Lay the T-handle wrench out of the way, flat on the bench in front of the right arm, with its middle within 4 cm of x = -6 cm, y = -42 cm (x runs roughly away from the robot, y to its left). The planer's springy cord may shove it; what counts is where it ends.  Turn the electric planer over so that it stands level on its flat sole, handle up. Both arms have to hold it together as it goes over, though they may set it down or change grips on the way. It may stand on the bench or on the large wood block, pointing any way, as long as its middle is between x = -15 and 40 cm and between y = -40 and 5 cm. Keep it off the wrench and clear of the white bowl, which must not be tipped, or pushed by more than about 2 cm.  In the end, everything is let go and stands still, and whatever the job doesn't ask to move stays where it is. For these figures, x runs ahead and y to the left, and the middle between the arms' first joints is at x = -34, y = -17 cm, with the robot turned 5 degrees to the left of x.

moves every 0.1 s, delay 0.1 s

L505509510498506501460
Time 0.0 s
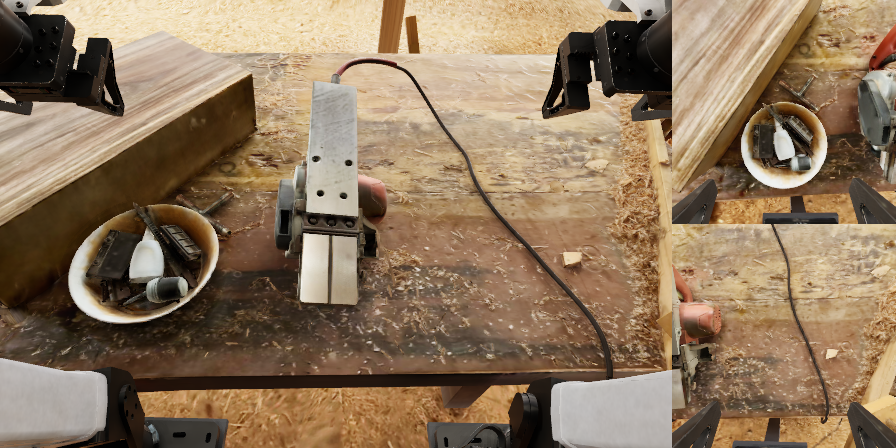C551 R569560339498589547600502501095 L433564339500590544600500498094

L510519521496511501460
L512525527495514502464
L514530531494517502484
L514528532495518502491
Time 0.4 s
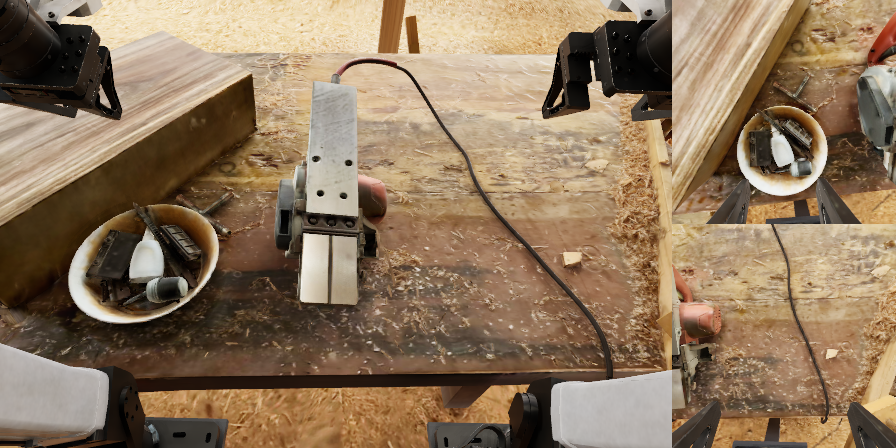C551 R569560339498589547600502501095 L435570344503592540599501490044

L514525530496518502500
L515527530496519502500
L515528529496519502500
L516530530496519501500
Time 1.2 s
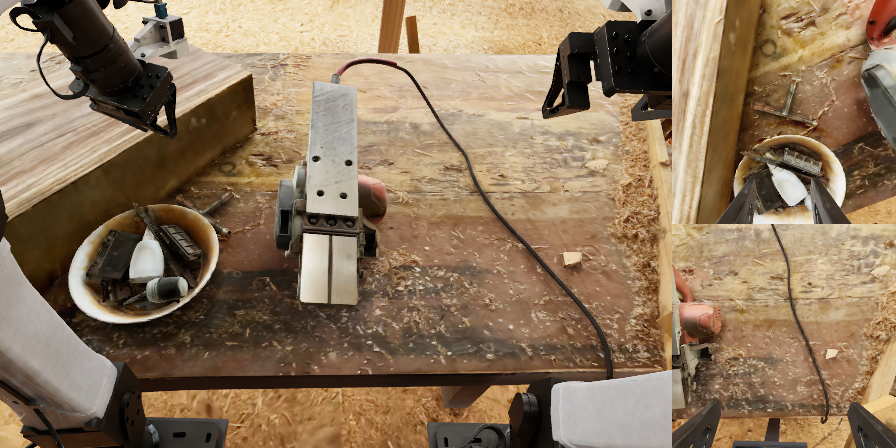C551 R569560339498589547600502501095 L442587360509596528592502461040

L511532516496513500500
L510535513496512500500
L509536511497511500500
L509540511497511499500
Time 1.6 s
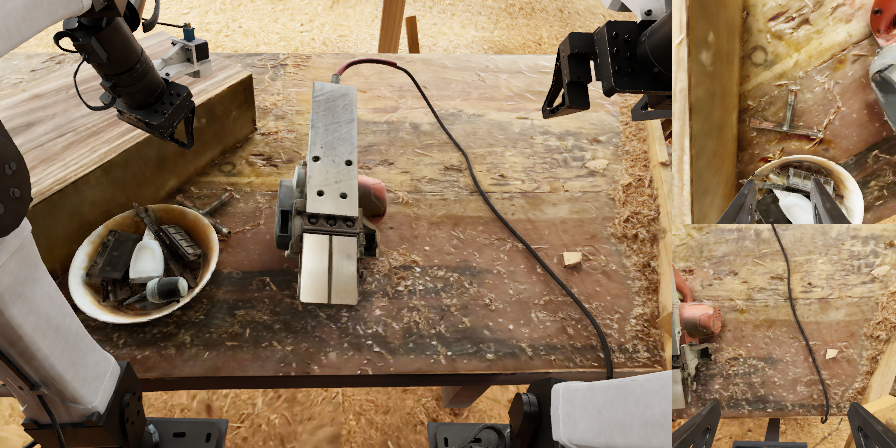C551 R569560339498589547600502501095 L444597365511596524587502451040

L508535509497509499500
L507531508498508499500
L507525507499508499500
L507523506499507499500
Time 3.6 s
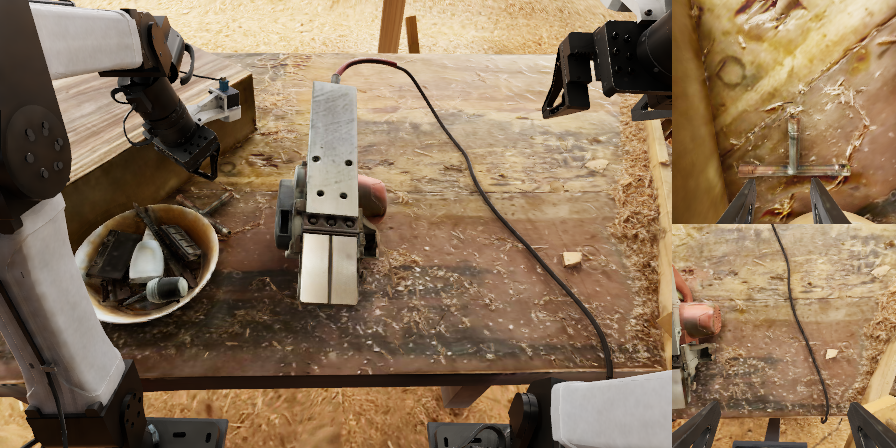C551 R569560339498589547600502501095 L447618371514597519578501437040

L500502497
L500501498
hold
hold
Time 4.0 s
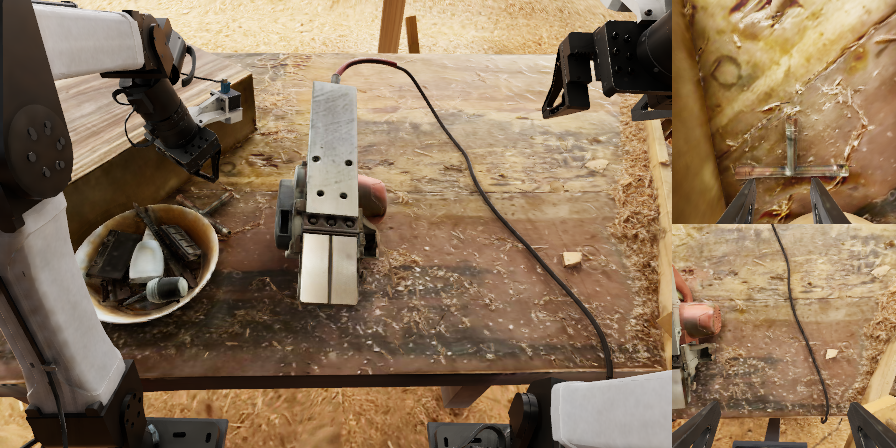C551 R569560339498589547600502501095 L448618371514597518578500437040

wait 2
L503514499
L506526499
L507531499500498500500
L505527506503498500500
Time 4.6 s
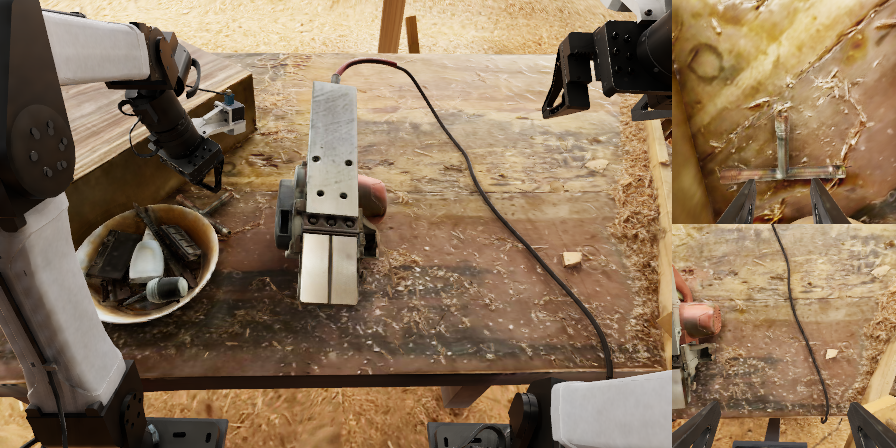C551 R569560339498589547600502501095 L449624368514598513577497436040

L503519511505497500500
L501514514506497500500
L502511513505497500500
L501507511504497500500
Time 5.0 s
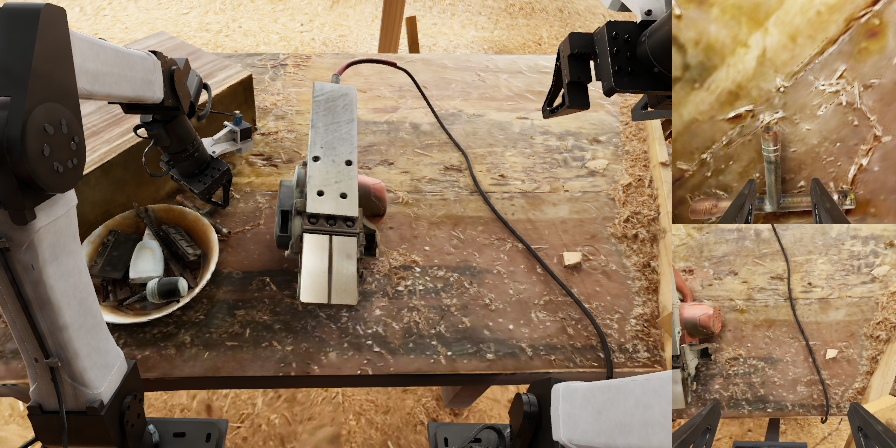C551 R569560339498589547600502501095 L450631367515598513577497436040

L501506509503497500500
L500505509503497500500
L500507508503497501500
L500508507502497501500
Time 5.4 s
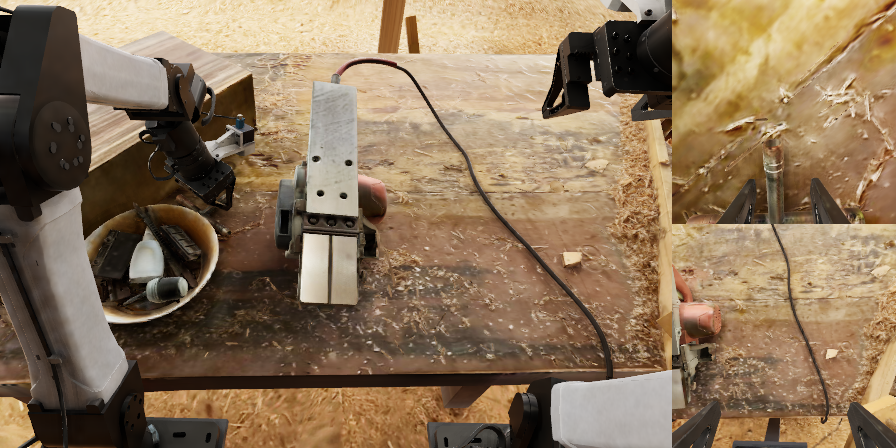C551 R569560339498589547600502501095 L451634369515598515577498436040

L500508507502498501500
L499506507503497501500
L498503506503497501500
L498503506503498501500
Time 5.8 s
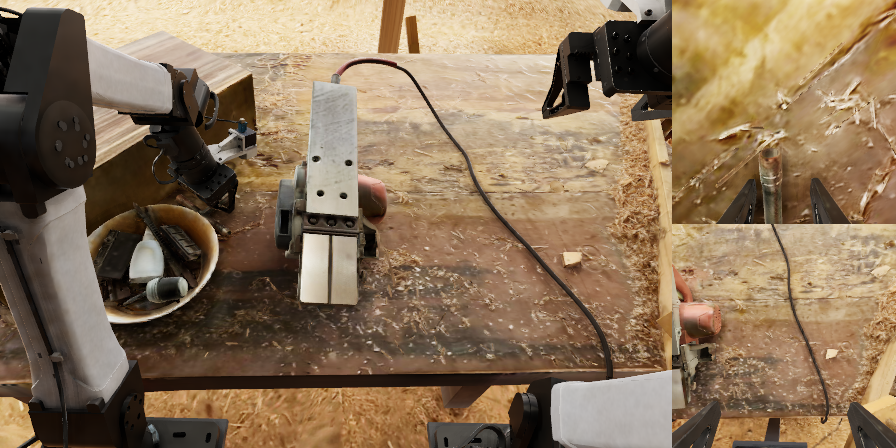C551 R569560339498589547600502501095 L451636369515598514577498437040

L498503506503498501500
L498503506503498501500
L498503506503498501500
L498503506502498501500
L498503506502498501500
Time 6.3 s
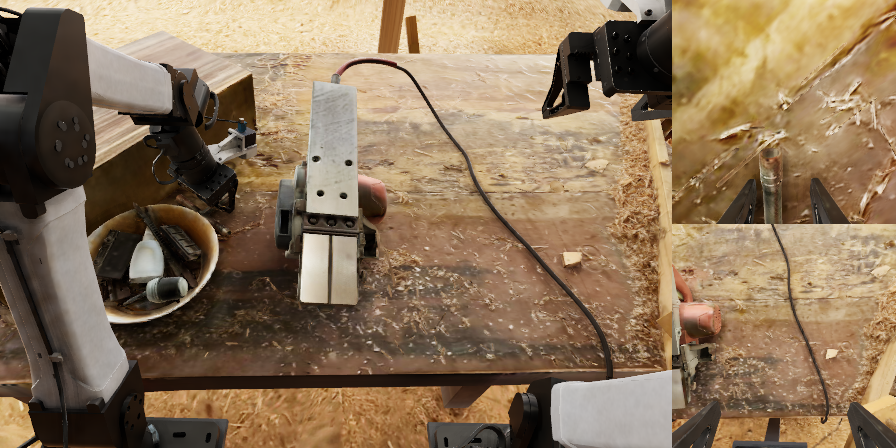C551 R569560339498589547600502501095 L452636369515598515578498437039

L498503506502498501500
L498503506
L498503506
L498503506
L498503506
L498503506
L498502506503499501494
L498500506502499501494
L498500505502499501488
L499500503501499500488
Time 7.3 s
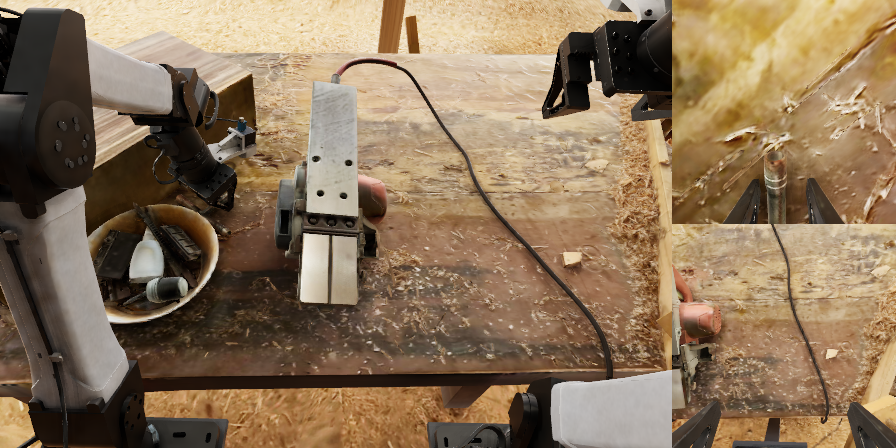C551 R569560339498589547600502501095 L451636370514598516578499438032

L499500501500499500488
L499500500500499500488
L499500499499499500488
L500499498499499500491
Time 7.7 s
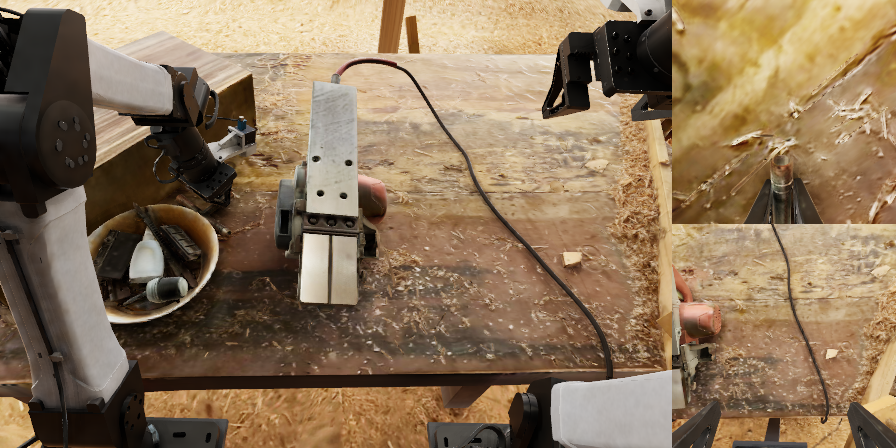C551 R569560339498589547600502501095 L451636371514597518578500438015

L500500498499499500492
L500500498499499500495
L500499498499499500495
L503485500499499500504
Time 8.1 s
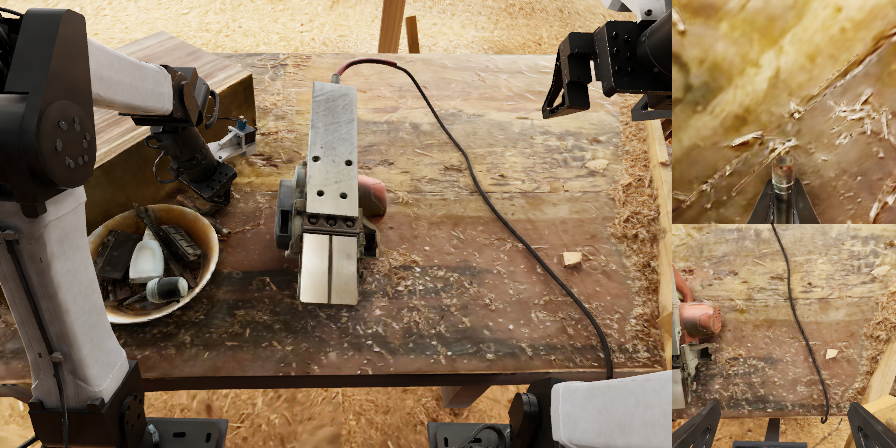C551 R569560339498589547600502501095 L451636371514597518578500438014

L506470502
L507466503
L509455507
L510448506504501500500
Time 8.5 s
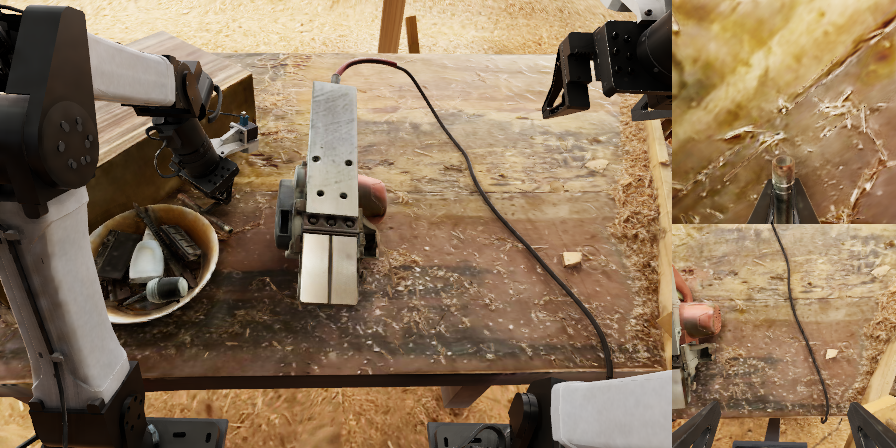C551 R569560339498589547600502501095 L453633370514598514579498439014

L509449504504501500500
R509500497500505500500 L514446498505501500500
R517500495500510500500 L519446492505501500500
R523500493500513500500 L522447488505501500500
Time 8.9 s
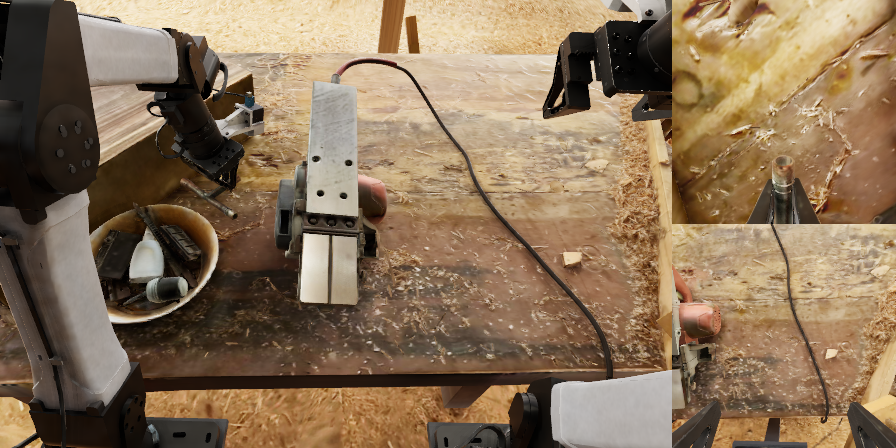C551 R569560339498589547600502501095 L456625371514598514578497438014

R525500491500514500500 L524449485506502500500
R524500491500515499500 L525452483506501500500
R524499490500515499500 L526454480506501500500
R517498492501511499500 L517464486506500500500
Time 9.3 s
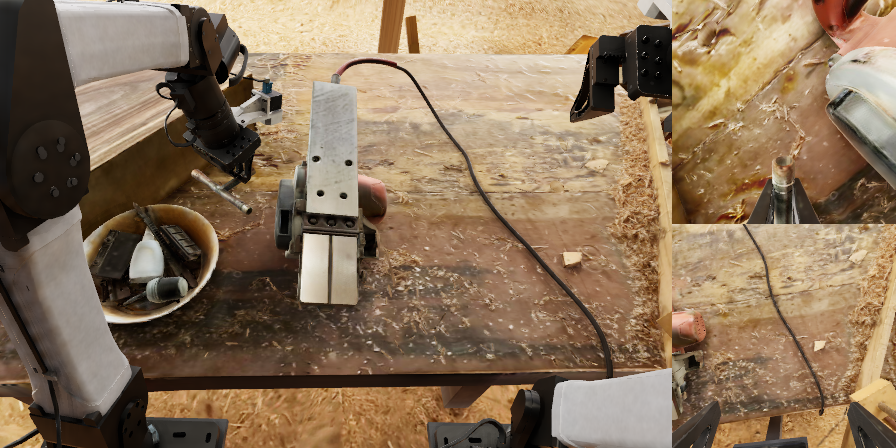C551 R578561337505589545599501486095 L466613364515598514576497435014

R518497492501512499500 L518468485505500500500
R519497491501513499500 L520470483505500500500
R523497490501515499500 L525468478505501500500
R518497492501512499500 L520471483505501500500
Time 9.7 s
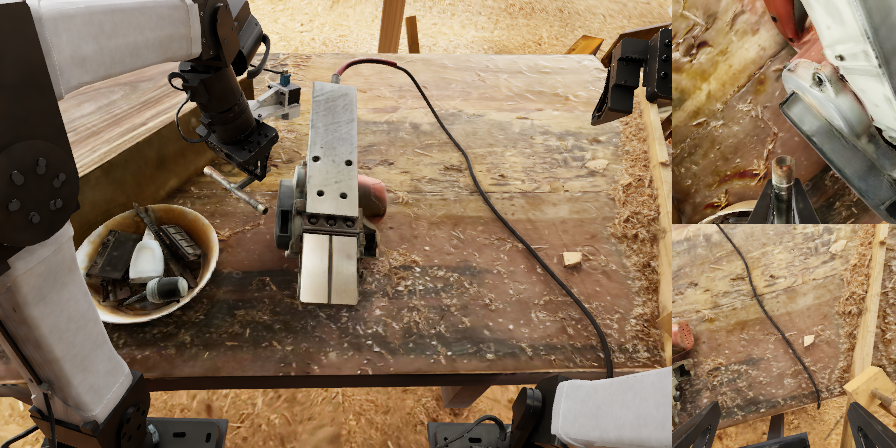C551 R583561335511589543597501475095 L474607359516598514575498434014

R518497492501512499500 L522473484505500499500
R520497492501513499500 L524477485505500499500
R524497491501515499500 L530476483505500499500
R518497494501511499500 L524477488506501499500
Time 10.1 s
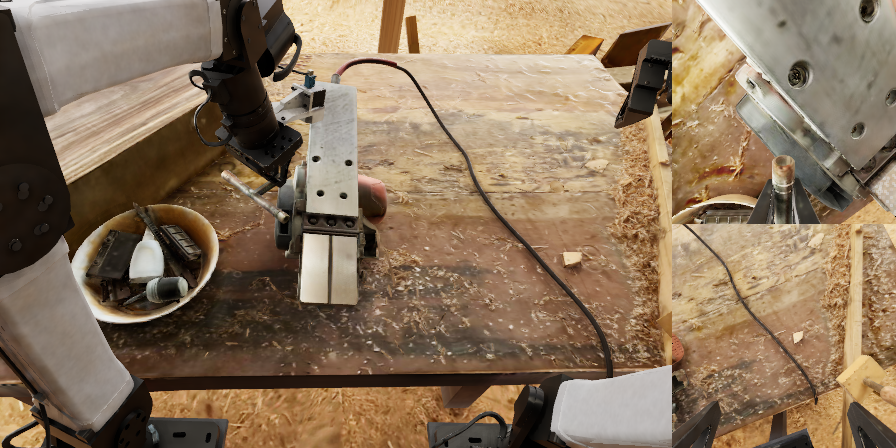C551 R589561332516590542593501463095 L482604352516598513573497432014

R518497495501511499500 L525479490506500499500
R521497495501513499500 L527481492507500498500
R526497494501515499500 L534481491507500498500
R520496496502512499500 L528481495507500497500
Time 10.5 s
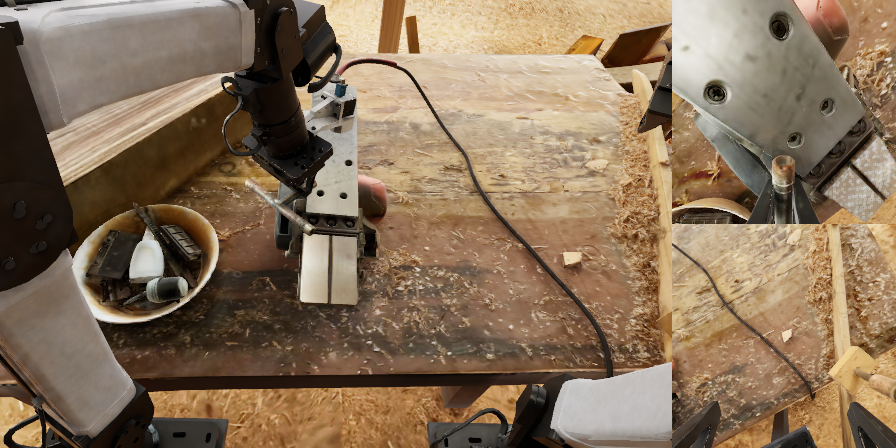C551 R595562330520590539588501453095 L492603346516598512572497430014

R512494498502507498500 L529481498508500497500
R506492500503504498500 L532482501508499497500
R504493501502503498500 L540484500508500496500
R504493501502502498500 L533486502507500496500
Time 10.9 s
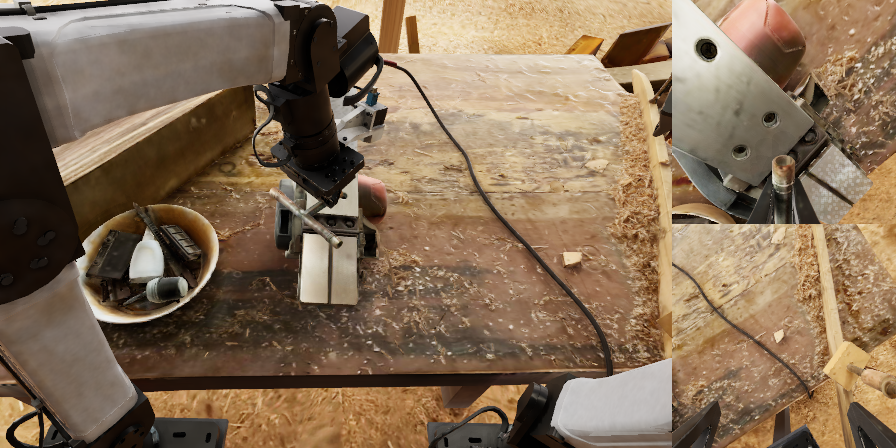C551 R598562329522590537585500448095 L501602341516598513570498428014

R504493501502502498500 L532490502507500497500
R503493501502502499500 L535491503507500497500
R502495500 L543491502508500496500
R501498500 L535490504507501495500
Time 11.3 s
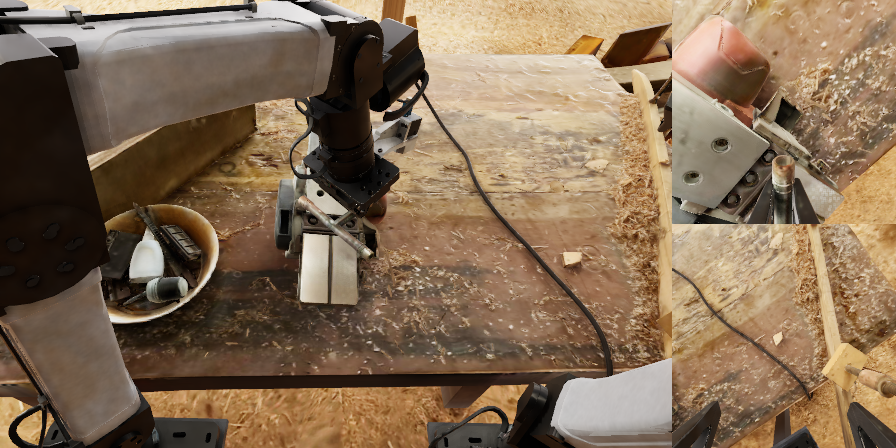C551 R598561329524589538584500446095 L512604337516598513568499427014

L534492504507500495500
L536494506507499495500
L544497506507499495500
L537494505507500495500
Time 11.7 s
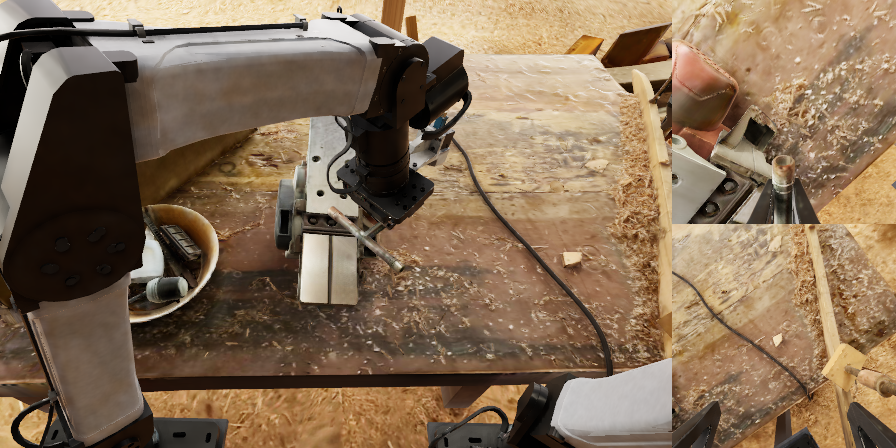C551 R599560329525589538584500446095 L520606335517598514567499426014

L536497506507500495500
L536498508507499495500
L543502510507499495500
L535499510507500495500
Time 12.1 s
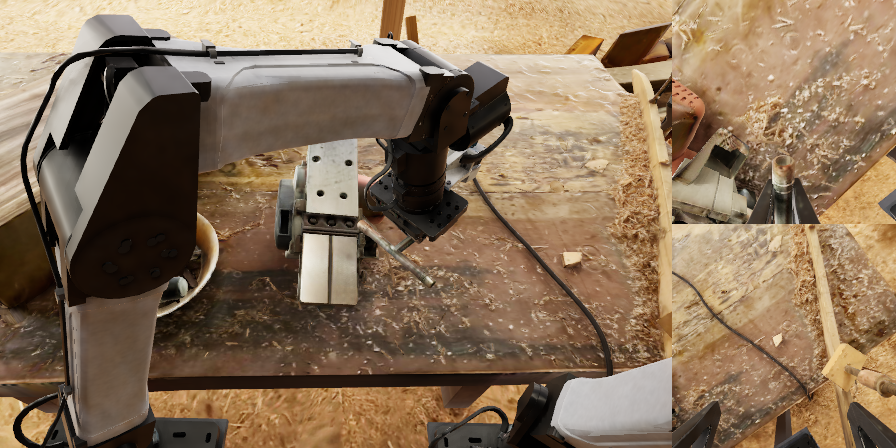C551 R599560329524589538584500446095 L532611333518597514566499425014

L536500508507500495500
L537500509507500495500
L544503510507500495500
L534500510507500495500
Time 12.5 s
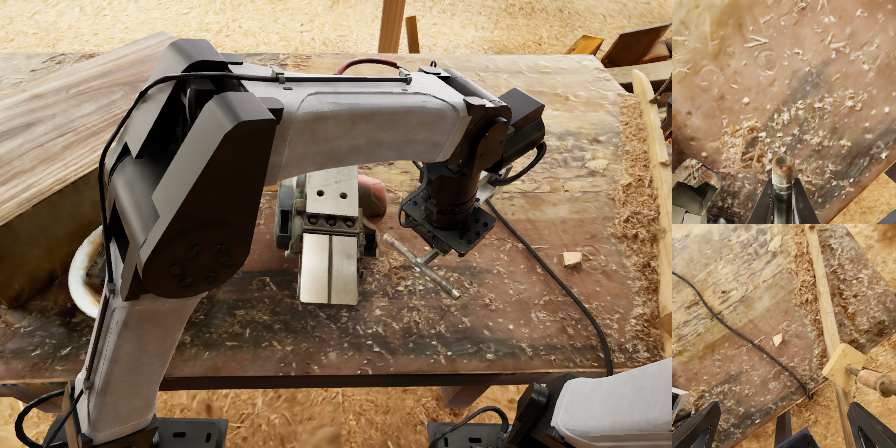C551 R599560329524589538584500446095 L542616331518597514565499424014

L534502507506500495500
L536501507506500495500
L545504509506500495500
L535501508506500495500
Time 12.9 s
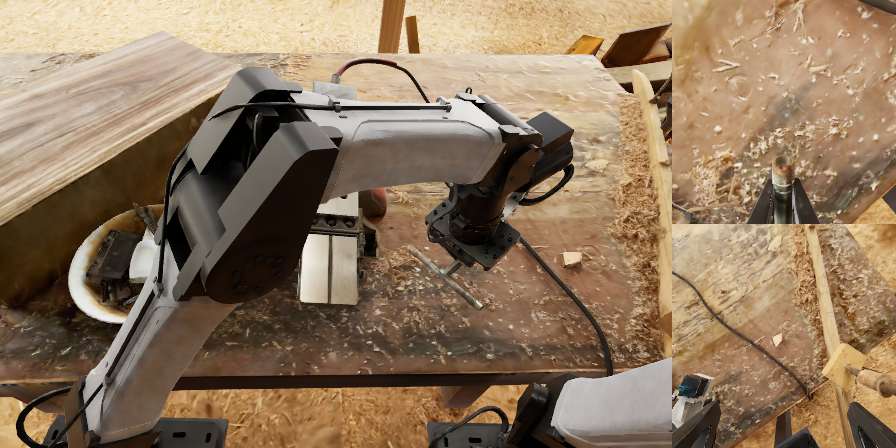C551 R599560329524589538584500446095 L551622331519597515564499423014

L532504506505500496500
L528504507505499497500
L533504510506499496500
L524502510505499497500
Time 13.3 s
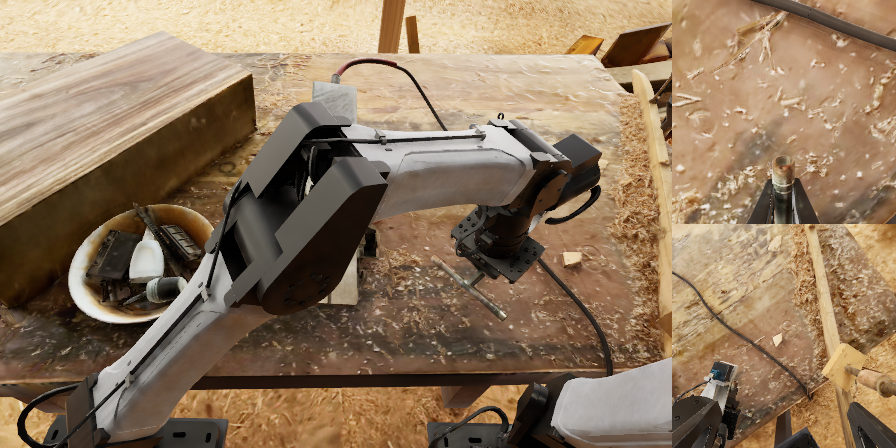C551 R599560329524589538584500446095 L561628330520597515564499423014

L516502508504500498500
L512499509504500497500
L512499511505500497500
L513498511505500496500
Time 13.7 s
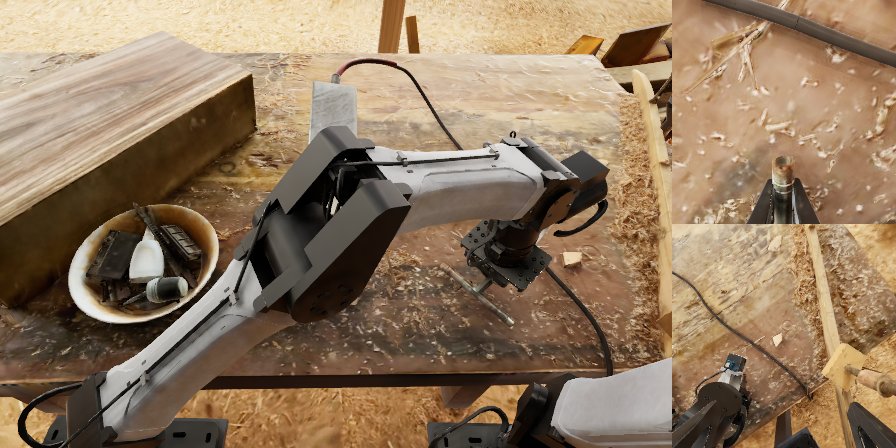C551 R599560329524589538584500446095 L565633330519597515564500423014

L514497512505500496500
L514494512505500495500
L514493512506500495500
L512496511505500496500
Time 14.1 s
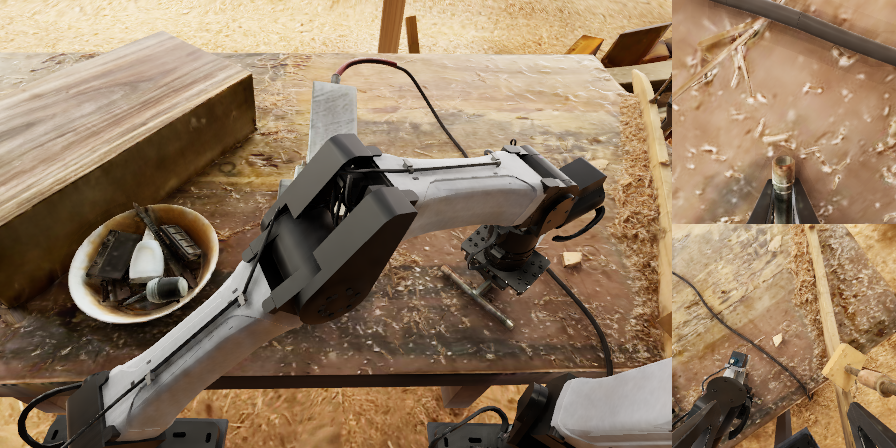C551 R599560329524589538584500446095 L566636331519597515564500423014

L512499511505500496500
L511499510505500496500
L510499510505500496500
L510499509504500496500
